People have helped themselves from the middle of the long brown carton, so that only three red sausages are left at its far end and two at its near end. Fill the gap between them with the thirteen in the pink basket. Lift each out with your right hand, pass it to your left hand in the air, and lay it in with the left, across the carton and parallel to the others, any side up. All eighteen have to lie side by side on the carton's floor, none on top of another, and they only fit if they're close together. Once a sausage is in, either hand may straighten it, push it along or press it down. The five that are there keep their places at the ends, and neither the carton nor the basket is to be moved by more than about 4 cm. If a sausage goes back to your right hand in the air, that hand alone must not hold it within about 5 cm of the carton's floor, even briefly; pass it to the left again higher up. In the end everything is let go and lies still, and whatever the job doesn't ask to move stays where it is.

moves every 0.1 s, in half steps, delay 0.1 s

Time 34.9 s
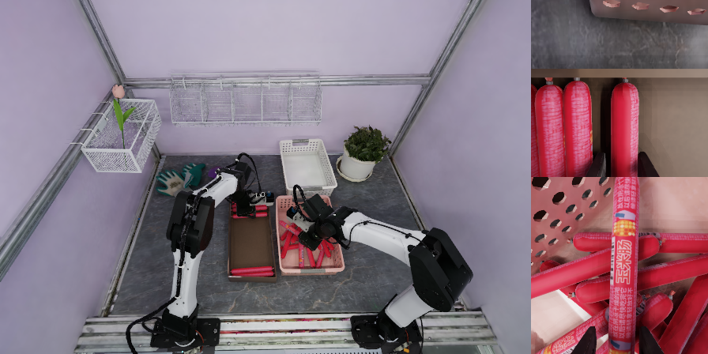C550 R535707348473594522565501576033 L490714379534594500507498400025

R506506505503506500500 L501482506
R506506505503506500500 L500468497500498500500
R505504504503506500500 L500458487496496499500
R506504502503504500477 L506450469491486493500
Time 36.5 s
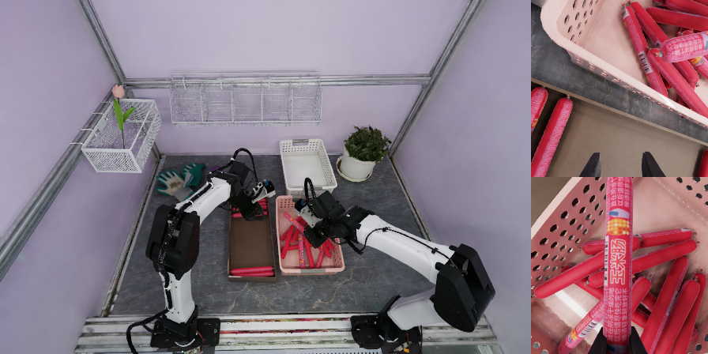C550 R536691346466589531579509561016 L499694364559581502544470415032

R468440508500534536500 L533446465490470477500
R455442516499538540500 L536444454487466475500
R443436524503540545500 L537438455487464472500
R450450509504542546500 L539436457485462471500
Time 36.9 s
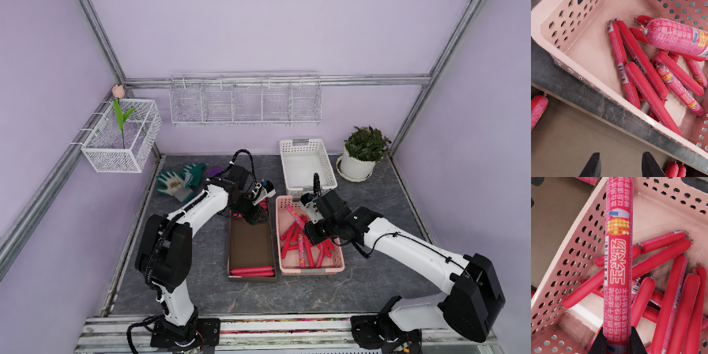C550 R532687346460585535586520548016 L503689358565576505552461424032

R458464492506544548500 L539434457485462471500
R465472483508542545500 L542432449487464472500
R466468491508540542500 L544426443488466473500
R467460507510538539500 L542430449490470477500
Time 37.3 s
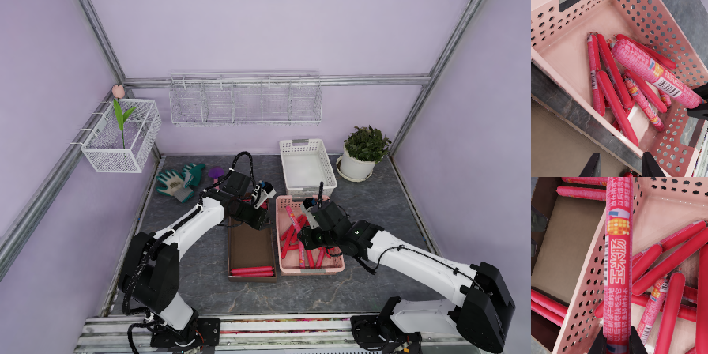C550 R527687341453578542588536532016 L508681350572569510558449437032

R469458511512540540500 L539438467488466476500
R469460507511544541500 L535450484487462477500
R472460506510548546500 L530468503486458476500
R475458509510550549500 L528472519487456475500
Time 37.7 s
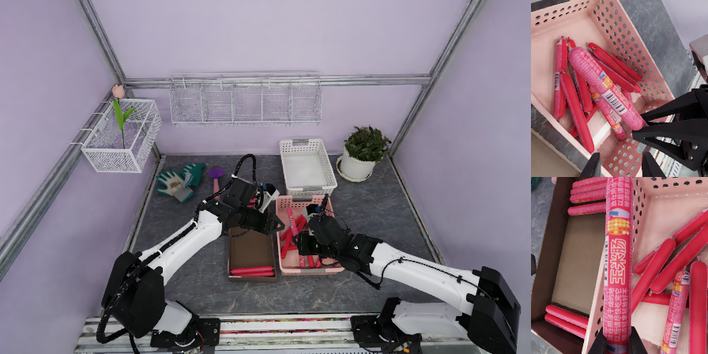C550 R523687338450571551586548517016 L514674344577562514560438449032

R480460512510548546500 L521484519488458476500
R483460515511544541500 L514490511493464477500
R486460517512538537500 L509492502498470480500
R489460517511532531500 L506486502502474481500
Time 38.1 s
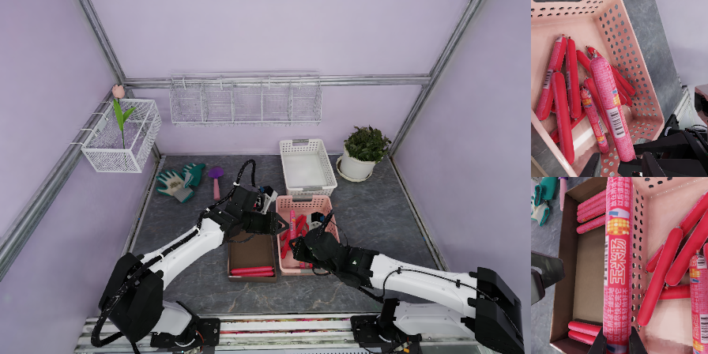C550 R521687336451562561579562501016 L516677345579558521561428467032

R492466514510526526500 L506482505505478484500
R491470511511522521500 L505484504507480485500
R491476505510518520500 L504486501507482488500
R492480507509516517500 L503488500509484489500
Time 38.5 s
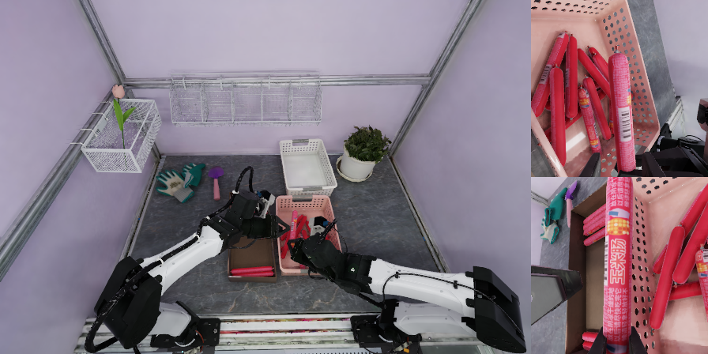C550 R520686335451558566574567496016 L517679344580555525560425473032

R493478509507514513500 L503482502509488492500
R495476514508510509500 L502478507511490493500
R496476515508508506500 L501478508511492493500
R496478512508506506500 L501478506511494493500
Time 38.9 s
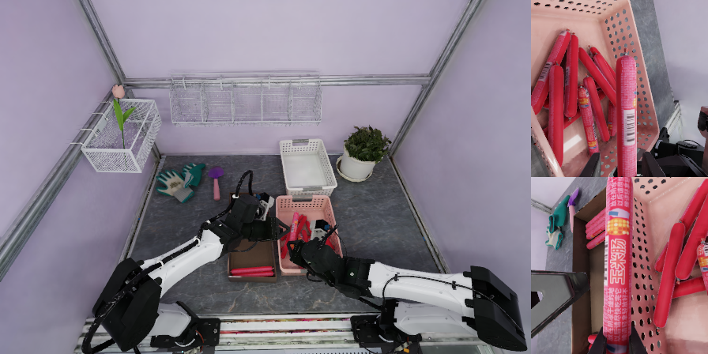C550 R520686335452556568572569494016 L517679344580554527560424474032

R496480512508504506500 L499480504509494495500
R494482511506504505500 L499482502509494495500
R495486506505502504500 L499484502508496496500
R496490505 L500488503507498498500
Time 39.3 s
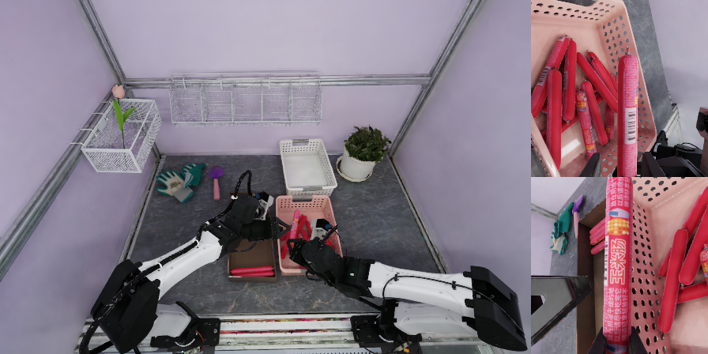C550 R520684336452553570570571494016 L517677344580551530559424473032

R496494502 L500494503
R496496502
R497496500
R497496500
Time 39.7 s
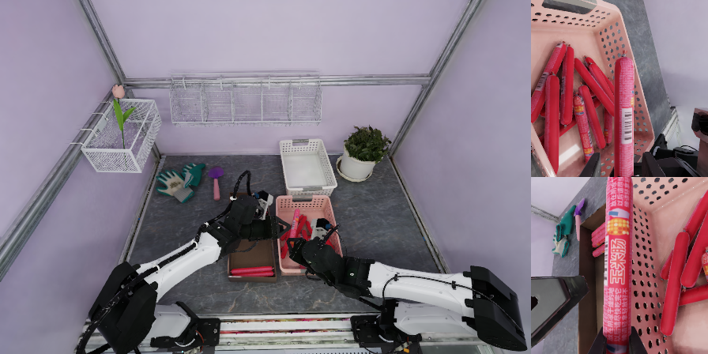C550 R520684336452552571570571494016 L517676345580551532559424472032

R497496500
R497496500
hold
hold
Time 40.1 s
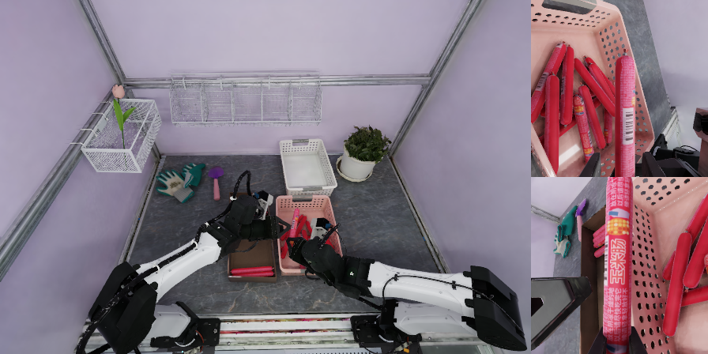C550 R519683337452552571569572494016 L517676345580550532559424472032

hold
R501504498
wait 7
L514506501499502502500
L529508505498506503500
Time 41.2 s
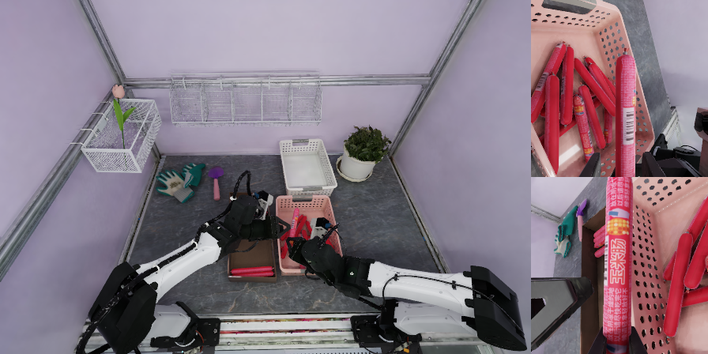C550 R519683337452552571570572495016 L518676344580550531559424472032

L544520512495508506500
L552526525492508507500
L538518522495504504500
L521508516
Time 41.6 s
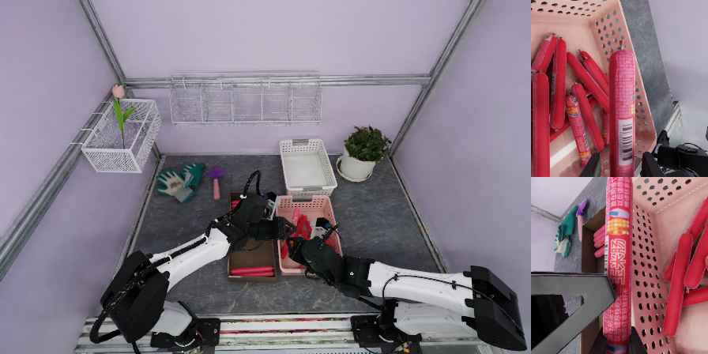C550 R519683337452552571570572495016 L524681345580554526560425472032

L508498509
L507494511
L507494511
L507494511
